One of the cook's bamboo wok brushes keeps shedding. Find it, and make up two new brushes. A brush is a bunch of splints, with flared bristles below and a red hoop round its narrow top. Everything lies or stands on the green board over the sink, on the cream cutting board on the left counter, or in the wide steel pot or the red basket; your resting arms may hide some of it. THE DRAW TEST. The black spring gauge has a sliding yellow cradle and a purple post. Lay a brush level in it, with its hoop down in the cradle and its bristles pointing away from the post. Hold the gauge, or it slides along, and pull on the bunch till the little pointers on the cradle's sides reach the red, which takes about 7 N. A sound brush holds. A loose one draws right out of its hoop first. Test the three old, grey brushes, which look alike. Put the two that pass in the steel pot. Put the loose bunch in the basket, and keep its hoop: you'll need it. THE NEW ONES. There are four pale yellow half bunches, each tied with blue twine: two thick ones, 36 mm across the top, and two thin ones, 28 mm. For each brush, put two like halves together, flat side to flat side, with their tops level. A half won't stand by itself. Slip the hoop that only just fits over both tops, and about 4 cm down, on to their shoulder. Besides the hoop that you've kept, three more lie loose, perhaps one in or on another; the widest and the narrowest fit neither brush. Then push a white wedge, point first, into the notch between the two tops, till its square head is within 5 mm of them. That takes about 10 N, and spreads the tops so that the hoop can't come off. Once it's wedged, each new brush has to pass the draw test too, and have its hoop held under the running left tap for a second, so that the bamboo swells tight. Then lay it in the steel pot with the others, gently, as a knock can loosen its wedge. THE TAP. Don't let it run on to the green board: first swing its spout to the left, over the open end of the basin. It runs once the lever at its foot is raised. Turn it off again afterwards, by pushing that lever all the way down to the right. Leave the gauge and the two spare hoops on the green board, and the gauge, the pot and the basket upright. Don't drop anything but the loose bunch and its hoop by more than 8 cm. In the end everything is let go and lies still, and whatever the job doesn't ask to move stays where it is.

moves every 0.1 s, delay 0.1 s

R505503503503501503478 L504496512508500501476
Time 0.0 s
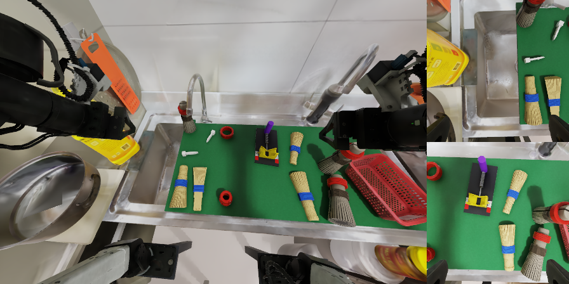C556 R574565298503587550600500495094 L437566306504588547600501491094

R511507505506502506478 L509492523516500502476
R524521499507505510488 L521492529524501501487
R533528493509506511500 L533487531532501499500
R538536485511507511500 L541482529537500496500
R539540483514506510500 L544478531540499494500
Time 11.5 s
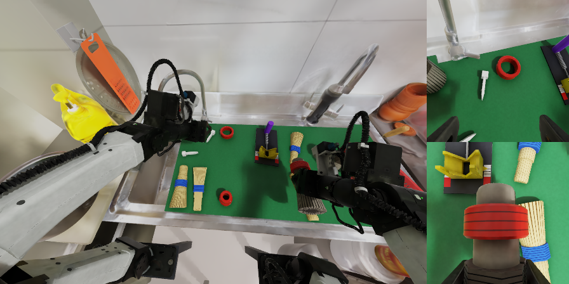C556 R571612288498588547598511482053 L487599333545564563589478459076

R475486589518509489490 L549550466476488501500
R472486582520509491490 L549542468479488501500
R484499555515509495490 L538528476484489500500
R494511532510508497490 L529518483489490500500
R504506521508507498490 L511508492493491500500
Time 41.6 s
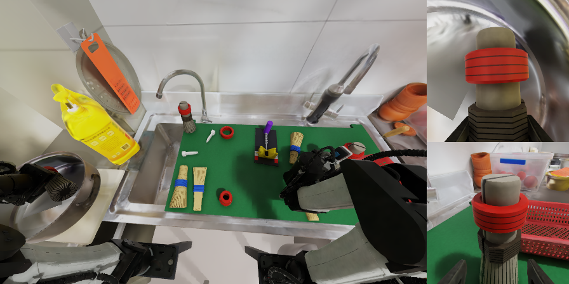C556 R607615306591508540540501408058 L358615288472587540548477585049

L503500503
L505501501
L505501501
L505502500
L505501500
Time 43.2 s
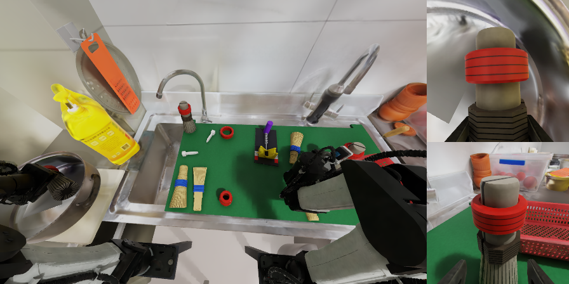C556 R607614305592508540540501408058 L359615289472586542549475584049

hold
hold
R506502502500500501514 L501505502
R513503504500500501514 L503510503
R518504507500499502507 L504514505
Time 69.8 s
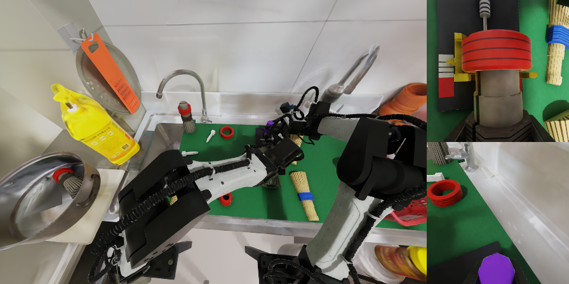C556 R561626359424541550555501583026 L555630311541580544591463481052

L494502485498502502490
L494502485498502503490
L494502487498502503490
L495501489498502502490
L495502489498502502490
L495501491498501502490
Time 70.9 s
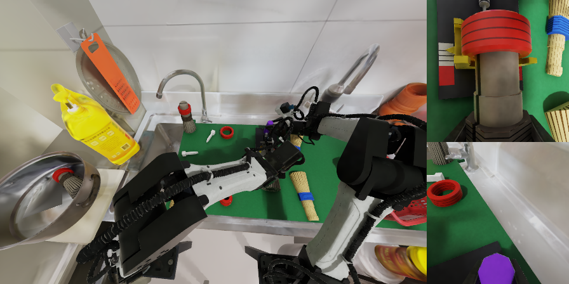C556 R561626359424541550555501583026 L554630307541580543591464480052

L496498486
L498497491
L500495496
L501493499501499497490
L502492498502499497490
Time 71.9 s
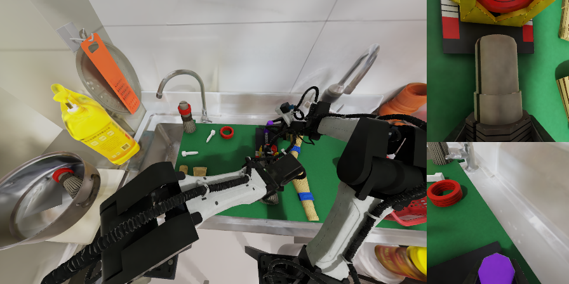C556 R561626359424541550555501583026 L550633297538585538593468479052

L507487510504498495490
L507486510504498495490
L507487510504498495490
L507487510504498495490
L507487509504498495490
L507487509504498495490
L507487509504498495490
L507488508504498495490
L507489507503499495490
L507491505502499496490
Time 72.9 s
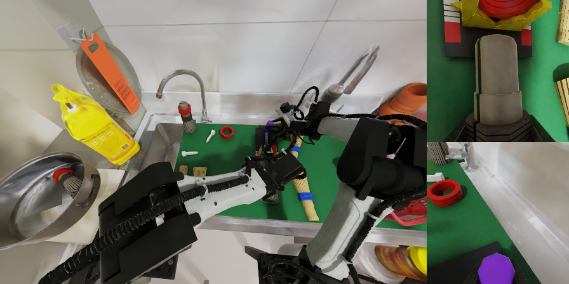C556 R561626359424541550555501583026 L551632298538583540592467480052

L505495503
L503497501
L503498501
L502498501
L502498501
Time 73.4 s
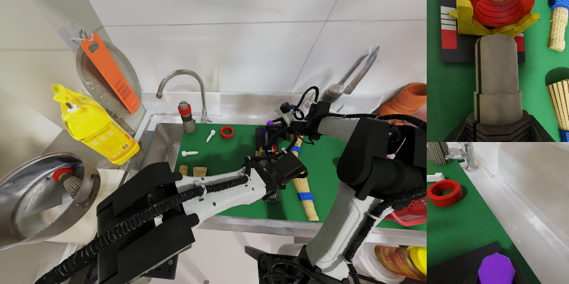C556 R561626359424541550555501583026 L552630299540582541592465480052

L502498501
L502498500
L502499500
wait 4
R500499500500500500535
R500499500500500500535
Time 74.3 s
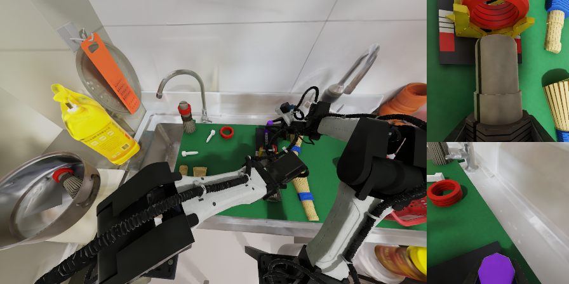C556 R561626359424541550555501583028 L552630299541581542591465480052

R500499500500500500529
hold
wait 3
R507489495 L499495497
R513477491 L499488494
R518464484497504500500 L498479489499501499490
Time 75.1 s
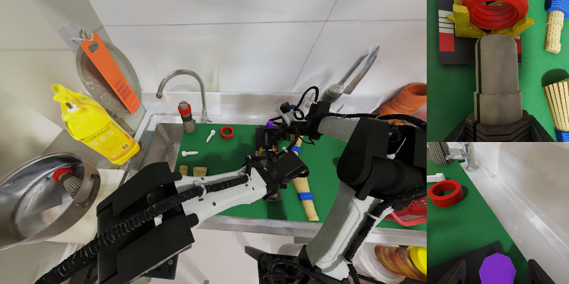C556 R561626359423542549555503584059 L552629299541581542591464480052

R521453479496508500500 L496471484497502499490
R519449468491518501500 L491463484494506496490
R515456458484527503500 L488460487491509493490
R506472445474536509500 L480459494490513491490
R506475446471541511500 L473462500490515490490
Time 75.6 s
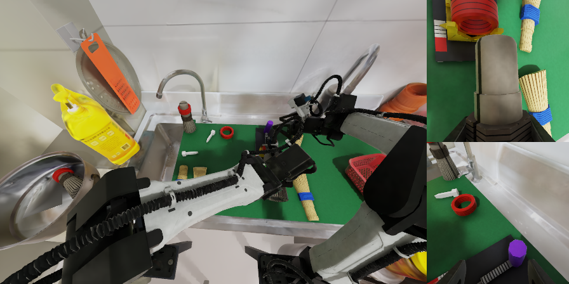C556 R564610346430546554567515573059 L553616297549578538587456478052

R504464450473545513500 L465469508493517491490
R500463453472546516500 L462478508495518491490
R492466455469546519500 L463486505499521492490
R482470454466544522500 L467488503502523490490
R474478456462543522500 L478487498506527488490
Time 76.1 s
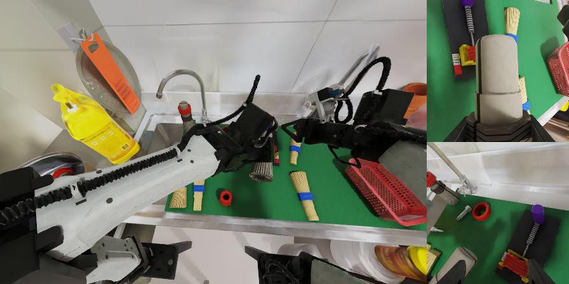C556 R561589325452555569587542527059 L539600307564570531576443471052

R473482459459543522500 L489483495511529486490
R477484467462541517500 L499483489514531485490
R481488469465540514500 L503485485515531484490
R489506482473531509500 L502492484512527488490
R494519495481522505500 L499498485510521492490
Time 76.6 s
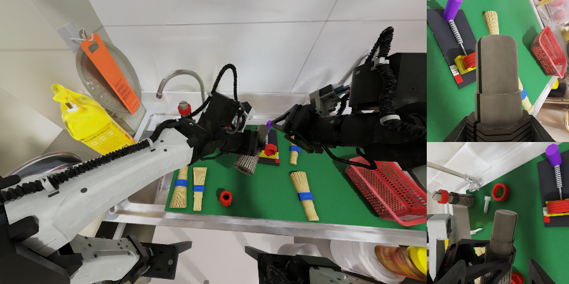C556 R545578311462572559574561473059 L533596310579558520559438448052

R503522502489515502500 L500499487507515495490
R506518506494510499500 L500501487504511496490
R507517506495507498500 L500501489503509496490
R507516506496505497500 L499501490502507496490
R506516506497504497500 L499501491501507497490
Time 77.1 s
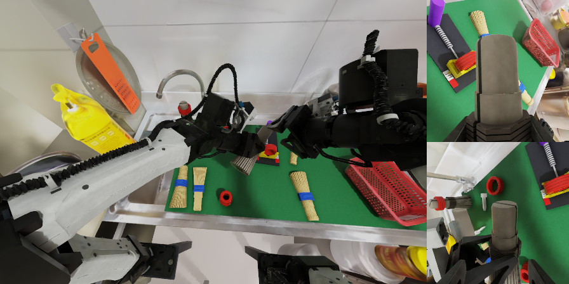C556 R544579309466576556566562457059 L533595309582555515551440438052

R506516506497503497500 L499501491501506497490
R504514506498502497500 L500500492500505497490
R503507506 L500500494500504498490
R501501505 L500499497
R501497504
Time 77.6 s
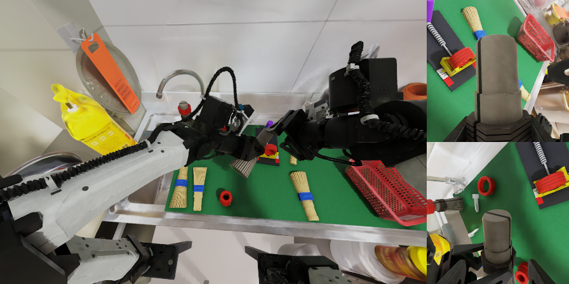C556 R545584309469579553566558453059 L532596307584553511547440435052

R500498502
hold
hold
hold
hold
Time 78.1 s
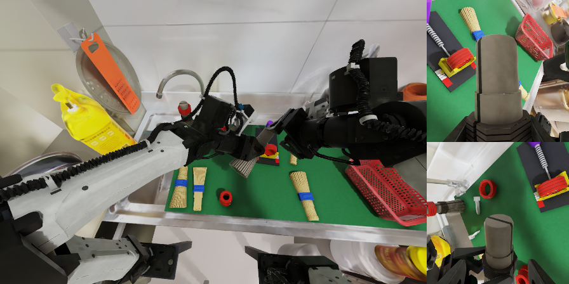C556 R545583310469578554567558454059 L532595307585552510545439434052

R498505504
R497512508501498500500
R496517512
R495518514
R496513513
R496509512
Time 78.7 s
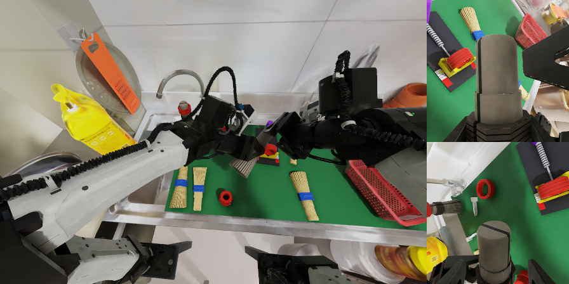C556 R544589312469578554567558454059 L532595307585552510545439434052

R497507510
R496508510
R497509509
R498507507
R498507506
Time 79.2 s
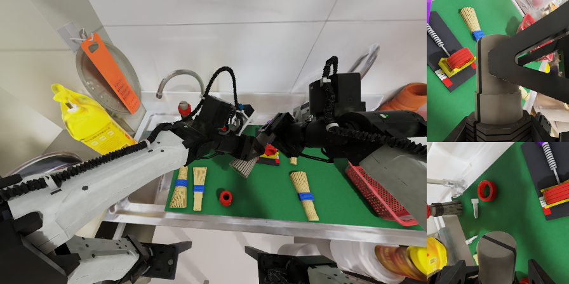C556 R542591315468578554568559456059 L532595307585552510545439434052

R498507506
R497509507
R499507506
R499505504
R500503502
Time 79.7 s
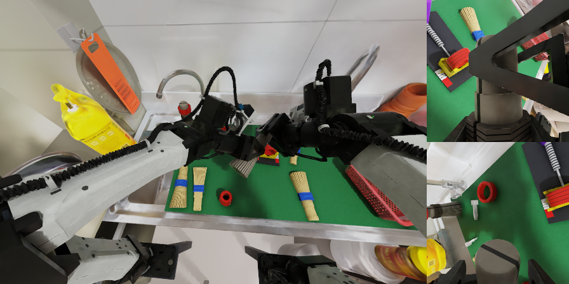C556 R541593317468577555568559456059 L532595307585552510545439434052

R500503502
R500503501
R500502501
R500502501
R500502501
hold
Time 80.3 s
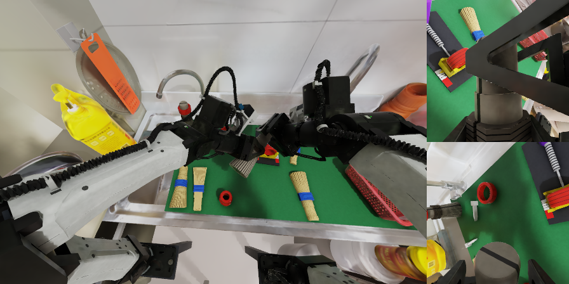C556 R541594317468578555567559456059 L532595307585552510545439434051

hold
hold
hold
R500499500501499500460
R500499500501499500460
R500499500501500500460
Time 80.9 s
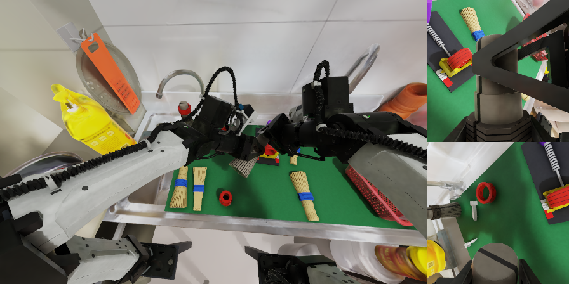C556 R541594318468578554567559455038 L532595307585552510545440434051

R500500500500500500465
R500499500500500500465
R500499500500500500465
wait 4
L500500500500500500528
L500500500500500500528
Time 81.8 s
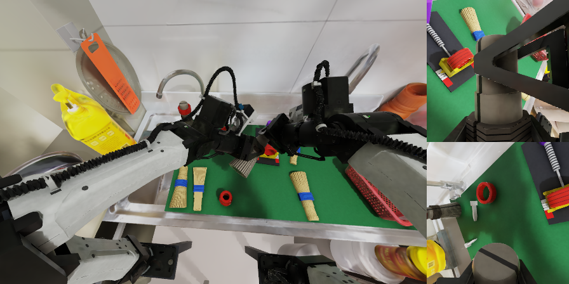C556 R541594318468578554567559455036 L532595307585552510545440434052

L500500500500500500524
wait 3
R510505501 L496496498
R520511503500499501490 L491493497499501499500
R542522498495508502490 L483489497499500500500
R560532493490516504490 L476489496
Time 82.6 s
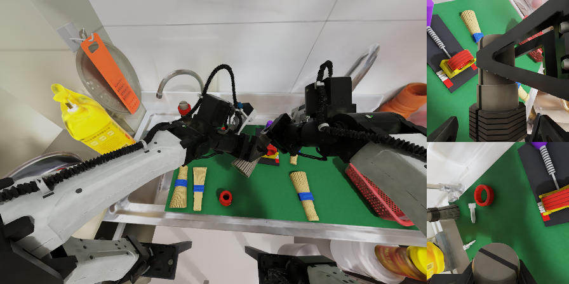C556 R545595318470578555567558453036 L531593307585551512546440434078

R568536483486523506490 L476496499498500504500
R568536475484526508490 L479503503498499506500
R563537463482529511490 L481514513498497510500
R559537455480532514490 L480522521499495514500
R555534446480534517490 L478530531500493518500
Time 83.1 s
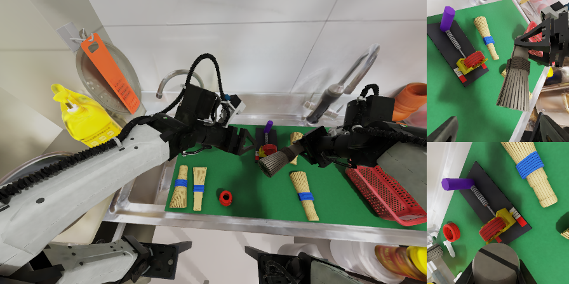C556 R575607312486585550542551425036 L523589311583554517551442436078

R552529442481536518490 L476542537499492522500
R549518438484537519490 L475552538497491525500
R546509438487538519490 L473554537497491526500
R544494440492537517490 L473552537498492525500
R543480445496535515490 L473550538500493524500
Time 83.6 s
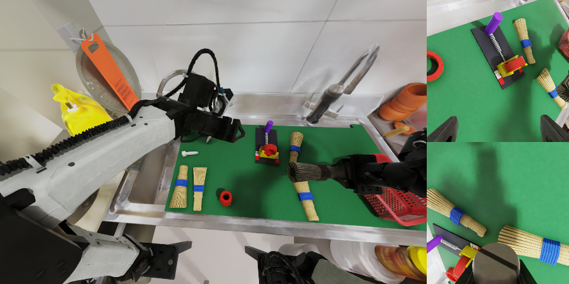C556 R599614293495591540497540408036 L516595324569567527567455441078

R544466452498535512490 L473549539500494524500
R544462456498535511490 L472548540501494524500
R543472461495538515490 L470545540501494524500
R542484464491541519490 L468543540501494523500
R541503473486543522490 L468541537501494522500
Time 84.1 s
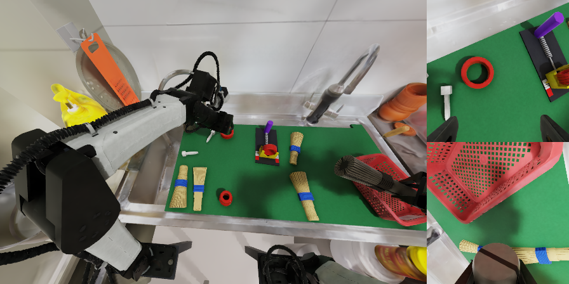C556 R624602275508592539451538421036 L508604340549579538581475446078

R539516479483544524490 L468540535500495522500
R536527486482543522490 L474540530500496518500
R536532487481544520490 L479539528501497515500
R532533490484539515490 L487544518499499511500
R530531494487535510490 L495546513499500507500
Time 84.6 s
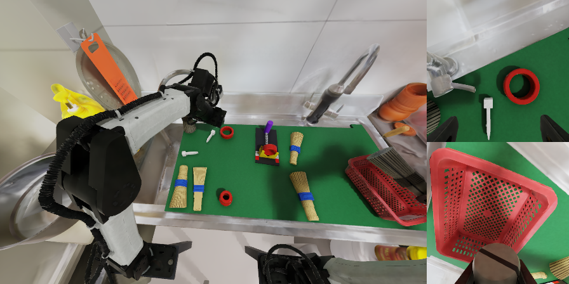C556 R647609273503598520411512455036 L499612355530584546588494452078

R511529492491524509490 L498545507497501505500
R496527490494516508490 L497546500495501505500
R489518491496509507490 L496543497494501505500
R490512491497506506490 L495541495494501505500
R493505493497504504490 L495538496494501505500
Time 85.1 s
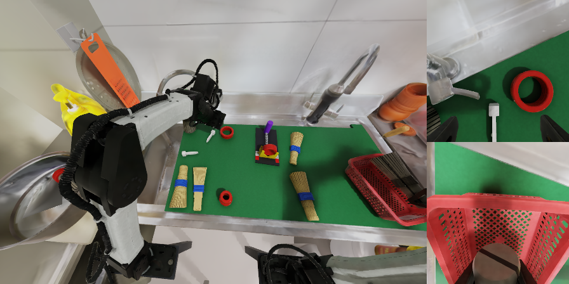C556 R652619273500599512403503477036 L499617357529584546588496452078

R493504493497503504490 L495536496495501505500
R492504493497502504490 L495535497495501505500
R492504492497502504490 L495535497495500505500
R492504493497501504490 L496531496495500504500
R492503494498501504490 L496519497497500503500
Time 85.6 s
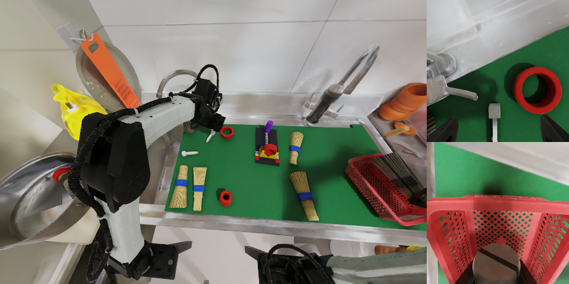C556 R653619273500599511402503479036 L498623356527586543587497451078

R492502495498501504490 L499505500
R493502496499500503490 L500496502
R495501497 L501496502
R497500498 L500497501
L500497500
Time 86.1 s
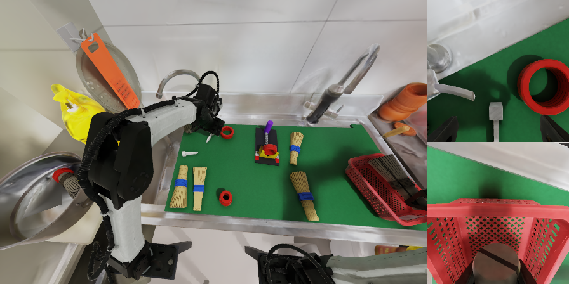C556 R651620272497600510402499479036 L497627356525588541587498451078

L500497500
L500497500
L500498500
L501497500
L501497500
L500498500
L500498500
L501498500
L500498500
L500498500
L501498500
L500498500
R502509499 L500505502500499500465
R503517499 L499511504500499500465
R504519499 L499513504500498500480
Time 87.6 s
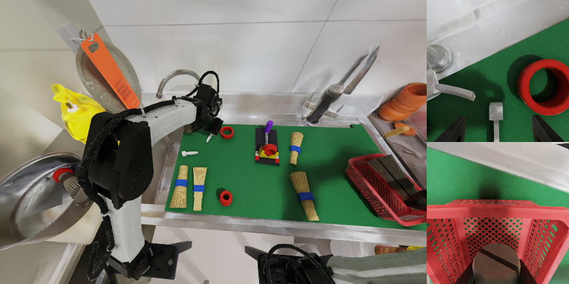C556 R650621271496600509402498479036 L497626356525588542587498451053

R508518500 L499517504
R511517501501501497490 L499522503
R510518500 L498526501
R509518500 L498529500497499501500
R508516500 L498527499497499501500
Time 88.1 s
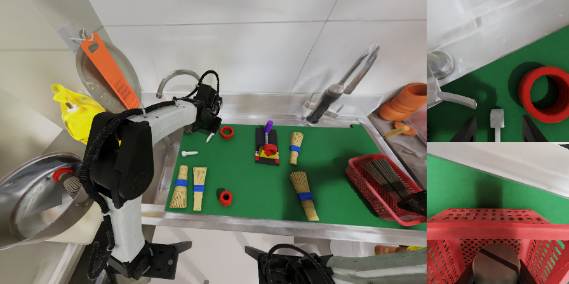C556 R650626271496600509402498479036 L498627357526586544587499451043

R508516500 L498526499497499501500
R508517500 L498525499
R507520500 L498526499
R507520499 L498526499497499501500
R506518500 L497524498497499501500
